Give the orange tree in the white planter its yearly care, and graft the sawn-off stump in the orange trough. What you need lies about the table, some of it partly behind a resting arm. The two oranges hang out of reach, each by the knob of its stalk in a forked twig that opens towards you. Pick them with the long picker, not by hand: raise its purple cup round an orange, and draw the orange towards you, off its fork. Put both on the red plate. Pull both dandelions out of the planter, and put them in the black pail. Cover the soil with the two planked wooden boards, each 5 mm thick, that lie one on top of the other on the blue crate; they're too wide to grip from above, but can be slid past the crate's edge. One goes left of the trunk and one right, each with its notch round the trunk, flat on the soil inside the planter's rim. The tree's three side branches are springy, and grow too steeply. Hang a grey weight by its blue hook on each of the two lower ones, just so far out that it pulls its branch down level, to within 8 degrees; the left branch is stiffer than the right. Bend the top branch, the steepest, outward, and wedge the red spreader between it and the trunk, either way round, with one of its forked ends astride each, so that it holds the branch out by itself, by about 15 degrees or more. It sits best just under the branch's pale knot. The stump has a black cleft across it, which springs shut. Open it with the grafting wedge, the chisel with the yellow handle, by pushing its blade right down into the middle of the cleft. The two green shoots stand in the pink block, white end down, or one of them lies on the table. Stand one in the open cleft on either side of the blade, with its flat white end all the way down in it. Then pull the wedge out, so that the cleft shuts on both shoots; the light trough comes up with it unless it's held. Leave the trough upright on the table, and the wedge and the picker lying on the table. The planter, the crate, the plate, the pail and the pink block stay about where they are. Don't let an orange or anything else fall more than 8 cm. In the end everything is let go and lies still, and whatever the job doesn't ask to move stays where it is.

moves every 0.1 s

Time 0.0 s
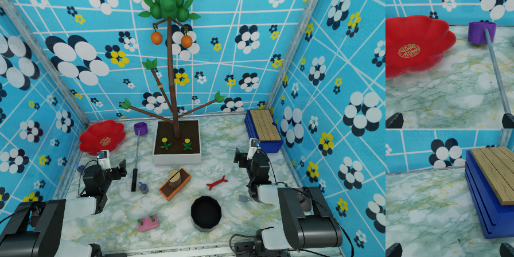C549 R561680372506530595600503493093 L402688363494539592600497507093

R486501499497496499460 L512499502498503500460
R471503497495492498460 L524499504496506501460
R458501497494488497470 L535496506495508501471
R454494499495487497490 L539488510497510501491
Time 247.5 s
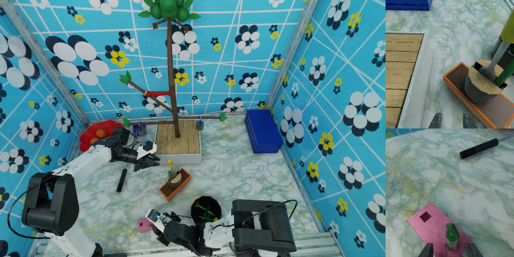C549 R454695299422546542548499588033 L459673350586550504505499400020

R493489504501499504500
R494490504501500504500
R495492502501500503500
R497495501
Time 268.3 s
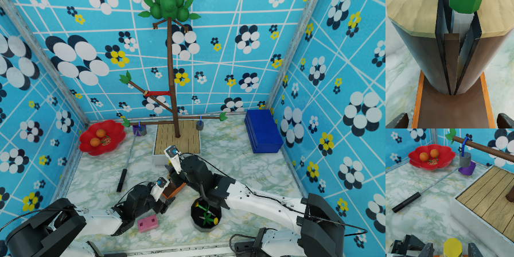C549 R472655340436541565571499570024 L468701330559555560571501430077

R500504502499500498466 L500500500500499499473
R500502500499500499485 L500500500499499499485
R500502500499500499486 L500500500500499499494
R500502500499500499486 L500500500500499499494
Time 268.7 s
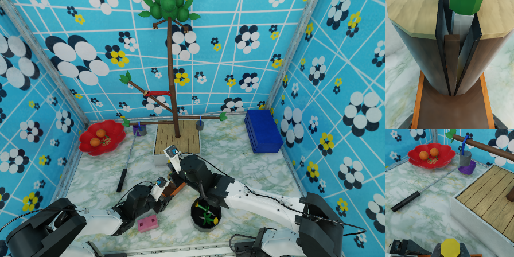C549 R472655341436541565571498571014 L468701330558555560572500430062

R500502499 L500500500500499500494
R501502499 L500501500500500500504
R501502499
hold
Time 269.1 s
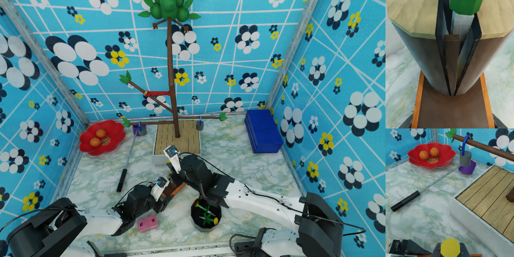C549 R472655341436542565570498571014 L468701330558555560572500430062

hold
R501502499
hold
R501501499
R501500499
R501498499
R501496499
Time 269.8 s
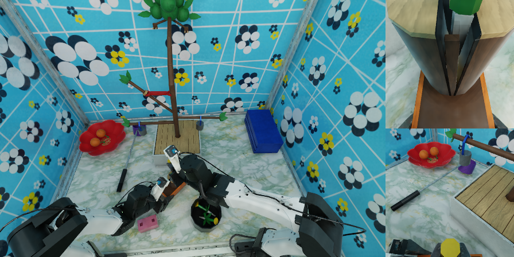C549 R472655341436542565570498571014 L468701330559554560571500430062

R501493499
R501491499
R500487499499500499490 L498501500
R500482499
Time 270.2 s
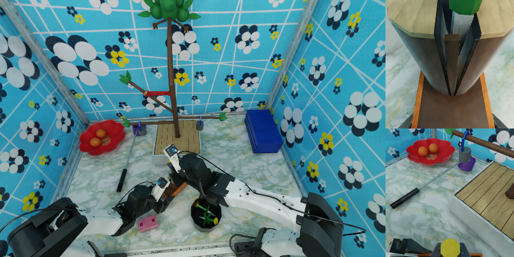C549 R472655341438546564571498571014 L469701330560554559570499429062

R499477500 L497501500
R498475501502500503490 L496502501
R498475501503500503490 L495503501
R498479501503500503490 L495502501
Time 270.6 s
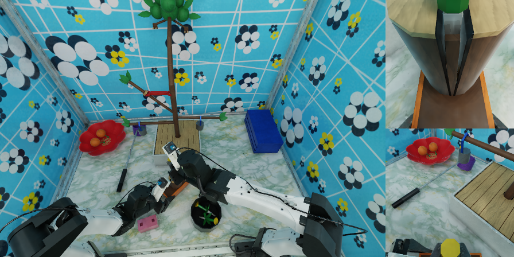C549 R472652341439547563571498570015 L469701329560554559570499429062

R498478501503499504490 L496502501
R498479500503499504490 L497500501
R498481500503499503490 L498500500
R499484500503500503490
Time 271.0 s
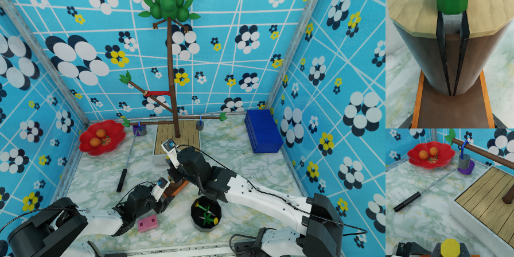C549 R471648341438546564571498570015 L469701330559554560571500429062

R499484500503500503490
R499485500503500503490
R500486500503499503490
R499487500503499503490
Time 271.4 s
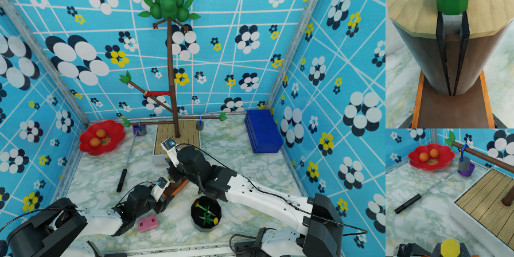C549 R471647342438545564571498570015 L468701330559555560571500430062

R500489499503499503490
R500489500503500503490
R500489500503500503490
R500489500503500503490
R500489499503499503490
R500489499503499503490
R499491500502499502490
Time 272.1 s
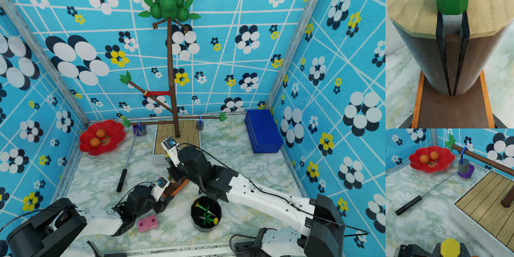C549 R471645341437543564571499570015 L468701330558555560572500430062

R499495500
R499498501
R499499501
R499499500
R502499498
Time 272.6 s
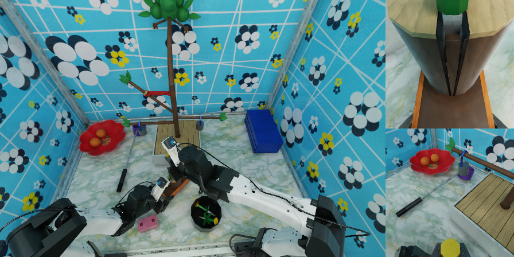C549 R471645341437543565571499571015 L468701330558555560572500430062

R505498495500500499490
R509496491
R514495487499500498490
R521498483498500496490 L501500500500500499522
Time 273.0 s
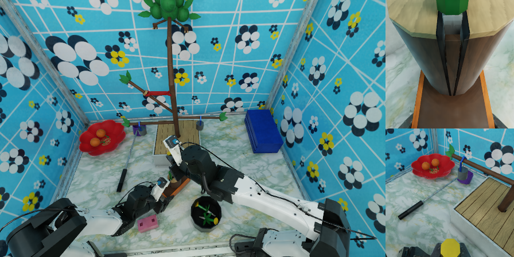C549 R473640340435539565571499571015 L468701330558555560572500430066

R524504479496500494490 L501500500500500499522
R531521478491499488490 L501500500500500499515
R536538478486498482490 L502498501
R534547482484498480490 L502498501
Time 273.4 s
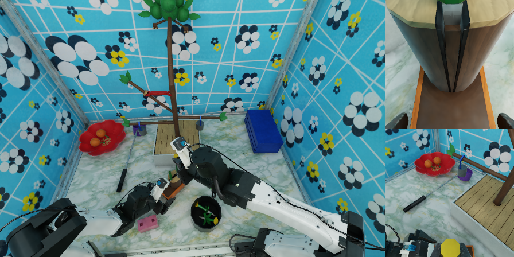C549 R481637334435543563569499572015 L468702329558555560572500430084

R536550486481497477490 L502498501
R540547490479497474490 L502498501
R544542492478497474490 L497499496498501501500
R543536492478496475490 L492499490495501503500
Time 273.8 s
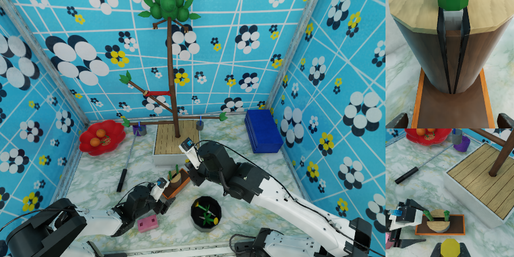C549 R491644334444562555569498572015 L467701330558555560572500430084

R543543492478496474490 L485495483494501505500
R543549490477496473490 L480493476492501506500
R543552491477496474490 L479493473491501506500
R543550492478497475490 L478495472491501507500
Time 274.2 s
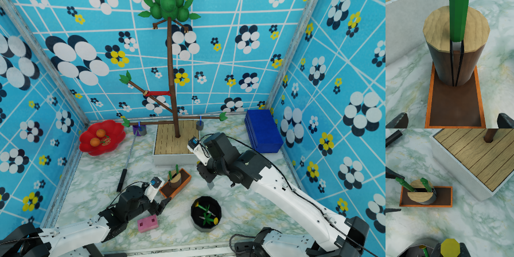C549 R503653336458580544568496573015 L463692326558554561572500431084

R540547491479498478490 L480492474492502506500
R536544489480498480490 L482488477494502504500
R534541487481498481490 L487486482496502503500
R534540487481498482490 L491483486498502502500
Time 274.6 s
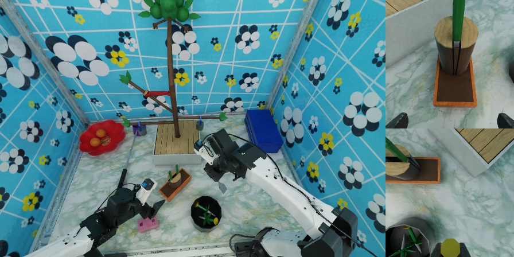C549 R512662337471590533568495573015 L458686321558554561573499432084

R536543488480498480490 L496486491499502502500
R539546489479498479490 L498486495500502501500
R535542488480498480490 L500490497
R536543488480499479490 L501493498
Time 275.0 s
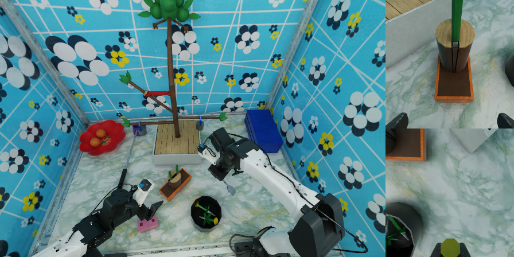C549 R519672338484596522567495574015 L457683320558555561573499432084

R538543488479499478490 L502493499
R535538487481500480490 L502492500
R536540487479500479490 L503491501
R536540487478500478490 L503491501
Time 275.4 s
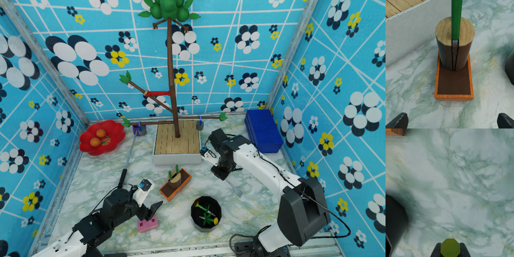C549 R525682341497599511566494575015 L457683320557555561573500431084

R533535485479500480490 L503492501
R533538486478500480490 L501497499
R531536486478500481490
R528531486480500482490
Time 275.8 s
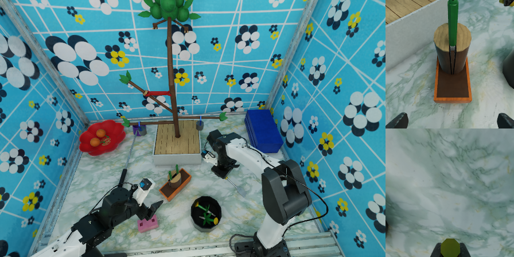C549 R530693344509600500566494575015 L458682319558555560572500430084

R527531482480501484490
R524527480482500486490
R522524481483500488490
R520519480485500489490
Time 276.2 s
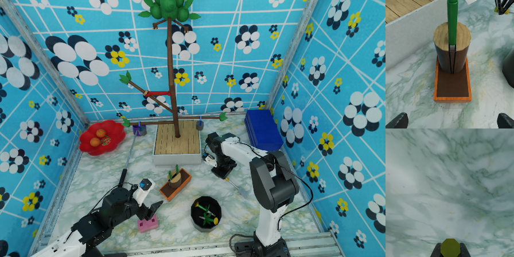C549 R532700345515599492566495575015 L458682319558555560572500430084

R518517479486500491490
R517515478487500492490
R516516478487500492490
R517516476487500492490
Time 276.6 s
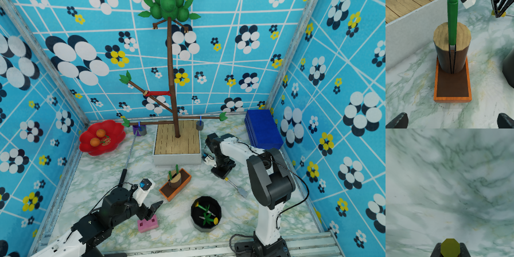C549 R532703347516598493567495574015 L458682319558555560572500430084

R518517473486500492490
R519517471486500491490
R520518468484500491490
R521518466484500490490
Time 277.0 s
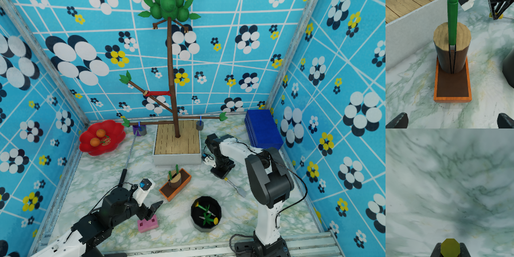C549 R532705348516599494566494575015 L458682319558555560572500430084

R521516466484500490490
R520514467484500491490
R519513468484500492490
R519513468484500492490
R518513468484500492490
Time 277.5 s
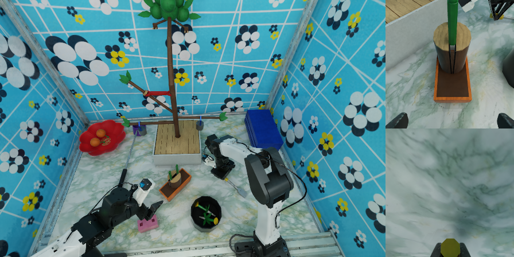C549 R533706347517598493566494575015 L458682319558555560572500430084

R519513468484500492490
R517511470486501493490
R513505476489501495490
R507500485493501497490
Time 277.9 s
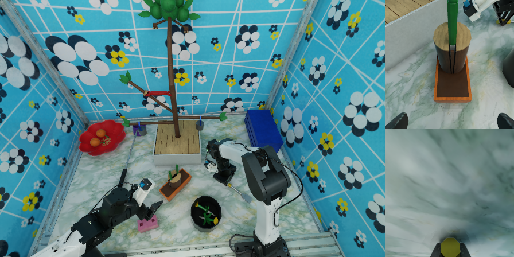C549 R537710341522596483566498575015 L458682319558555560572500430084

R503496491496500498490
R502496494497500499490
R501496496
R500497498
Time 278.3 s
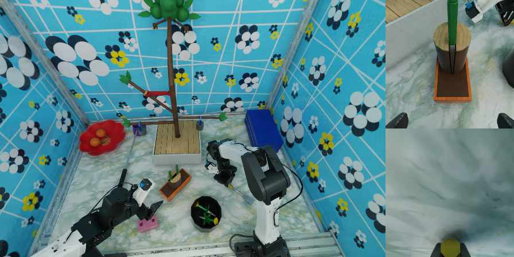C549 R537709339524595480566499575015 L458682319558555560572500430084

R499497500
R498498502
R498498503
R498498503
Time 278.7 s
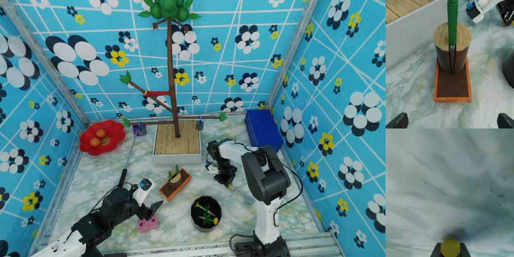C549 R538709339524595479566500575015 L458682319558555560572500430084

R498499503
R498499502
R499499502
R499499502
hold
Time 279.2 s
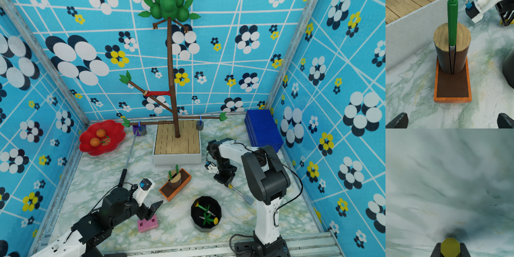C549 R537709339524595479566500575015 L458682319558555560572500430084

hold
hold
R500500500501500500526
R500500500501500500526
R500500500501500500521
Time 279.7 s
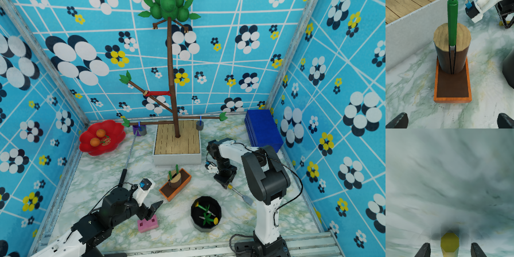C549 R537709339524595480566500575038 L458682319558555560572500430084

hold
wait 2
R500487496498500499500
R501475492496500498500
R499457493496500498500
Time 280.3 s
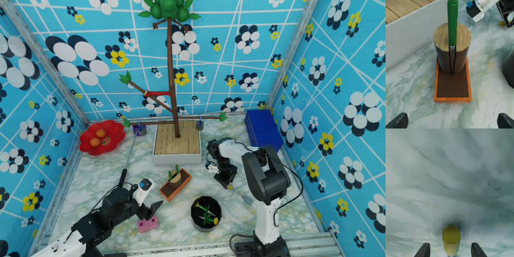C549 R538706339524594478566501575039 L458682319558555560572500430084

R497444497497500499500
R494446500499500500500
R494453501500500500500
R496469497
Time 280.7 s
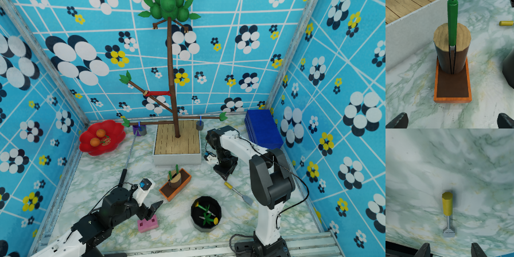C549 R535691342523595481566499575039 L458682319558555560572500430084

R497478497499501499500
R499487496
R499492496
R499494497
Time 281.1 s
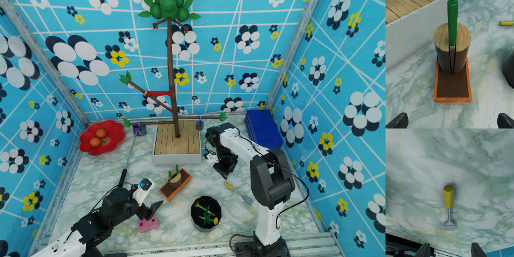C549 R535688342524595480566499575039 L458682319558555560572500430084

R498494498
R498494499
R498494499
R499495499
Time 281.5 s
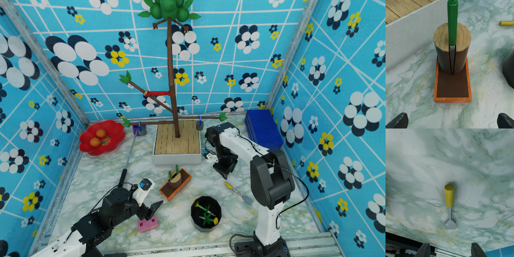C549 R535687341524595480566499575039 L458681319558555560572500430084

R499497499
R500498499
hold
hold
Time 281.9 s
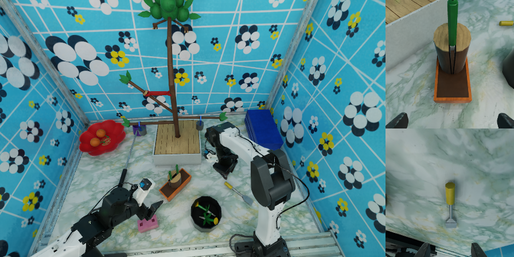C549 R535687341524595480566499575039 L458681319558555560572500430084

hold
hold
hold
hold
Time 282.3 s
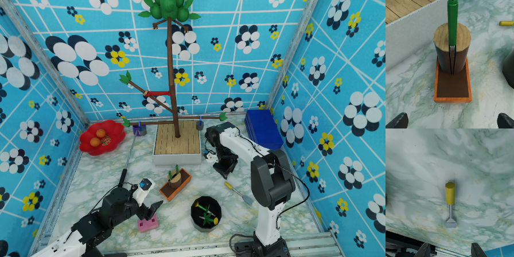C549 R535687341524595480566499575039 L458681319558555560572500430084

hold
hold
hold
hold
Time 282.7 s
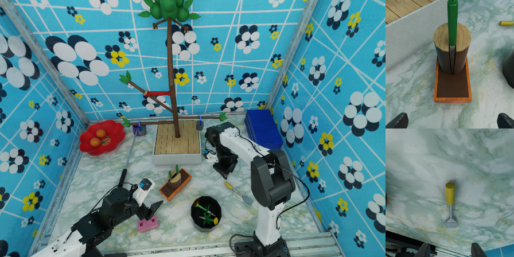C549 R535687341524595480566499575039 L458681319558555560572500430084

hold
hold
hold
hold
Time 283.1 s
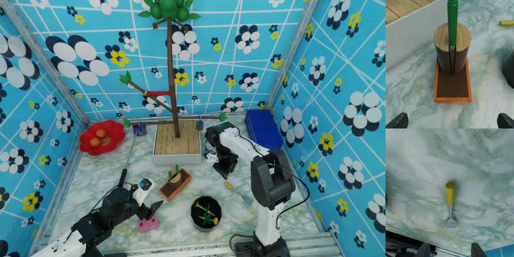C549 R535687341524595480566499575039 L458681319558555560572500430084

done
